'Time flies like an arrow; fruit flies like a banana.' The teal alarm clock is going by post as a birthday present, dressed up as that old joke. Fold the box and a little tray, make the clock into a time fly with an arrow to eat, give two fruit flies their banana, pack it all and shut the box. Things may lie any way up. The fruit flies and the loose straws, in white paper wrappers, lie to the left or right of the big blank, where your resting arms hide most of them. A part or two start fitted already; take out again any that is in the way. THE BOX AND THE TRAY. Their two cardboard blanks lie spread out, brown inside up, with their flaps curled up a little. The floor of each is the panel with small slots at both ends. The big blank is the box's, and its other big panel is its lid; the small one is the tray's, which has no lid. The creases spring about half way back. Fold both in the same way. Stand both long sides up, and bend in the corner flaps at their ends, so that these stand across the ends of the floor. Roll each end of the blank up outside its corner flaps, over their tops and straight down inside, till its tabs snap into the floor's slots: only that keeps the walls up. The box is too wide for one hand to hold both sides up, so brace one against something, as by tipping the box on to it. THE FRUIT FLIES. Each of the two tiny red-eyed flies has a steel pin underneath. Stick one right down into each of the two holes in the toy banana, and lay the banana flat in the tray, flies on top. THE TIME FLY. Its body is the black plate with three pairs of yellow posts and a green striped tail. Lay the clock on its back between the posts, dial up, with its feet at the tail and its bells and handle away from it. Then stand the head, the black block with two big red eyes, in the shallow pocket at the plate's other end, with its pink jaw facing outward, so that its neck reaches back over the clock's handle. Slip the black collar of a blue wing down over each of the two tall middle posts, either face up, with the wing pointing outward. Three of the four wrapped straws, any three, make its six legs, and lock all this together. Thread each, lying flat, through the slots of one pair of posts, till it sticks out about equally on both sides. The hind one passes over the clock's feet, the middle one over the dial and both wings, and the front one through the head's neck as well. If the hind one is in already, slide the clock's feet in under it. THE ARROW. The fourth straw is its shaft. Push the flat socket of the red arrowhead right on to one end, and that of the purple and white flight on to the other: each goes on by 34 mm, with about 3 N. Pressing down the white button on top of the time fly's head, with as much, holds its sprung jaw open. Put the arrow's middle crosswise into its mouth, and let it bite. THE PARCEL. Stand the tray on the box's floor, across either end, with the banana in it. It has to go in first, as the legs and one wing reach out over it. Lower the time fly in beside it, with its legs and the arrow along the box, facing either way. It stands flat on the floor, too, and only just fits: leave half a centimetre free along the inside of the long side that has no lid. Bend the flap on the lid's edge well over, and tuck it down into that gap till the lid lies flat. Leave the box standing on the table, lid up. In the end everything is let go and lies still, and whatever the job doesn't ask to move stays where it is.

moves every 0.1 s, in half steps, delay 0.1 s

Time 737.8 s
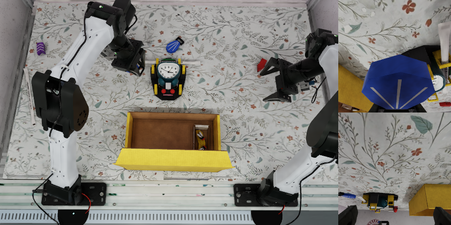C572 R578696338448586499500499400091 L478693351534594489539496592032

L531486527494444504500
L518494520494456504500
L513502522499466502500
L510510523504476501500
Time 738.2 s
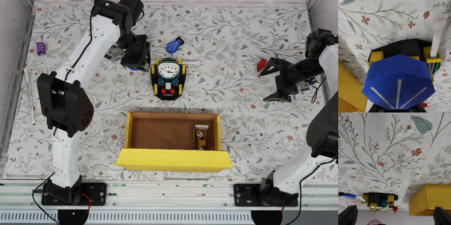C572 R578696338448586499500499400091 L483690353535594493519500598032

L510516523504480501500
L510520519503484503500
L509520516503488503500
L507522515501488503500
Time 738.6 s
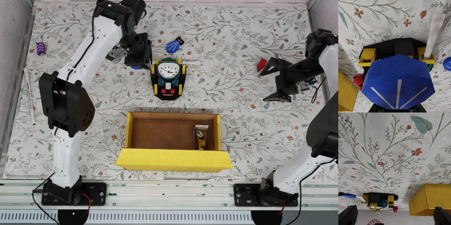C572 R578696338448586499500499400091 L485691356535593497508500600032

L507522515501490503500
L505522515501490503500
L502516511503494503500
L501510509503496503500
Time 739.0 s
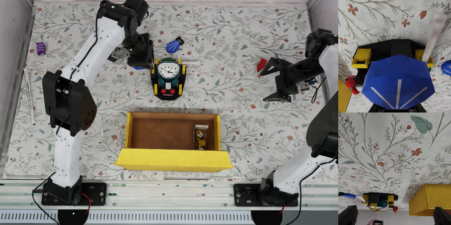C572 R578696338448586499500499400091 L486694357535594498504501600032

L498508506
L497508503
L497508503
L497508503
